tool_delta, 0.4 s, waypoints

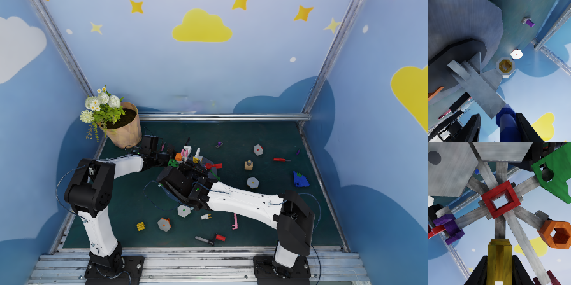R -71 626 428, 5 33 94, -84 -49 22, 22. L -127 781 525, 87 44 22, 17 -68 72, 41. Camera 889, 0 77 63, 100 0 0

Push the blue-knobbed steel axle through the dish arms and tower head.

R500500500500500500478 L496511496497501504459
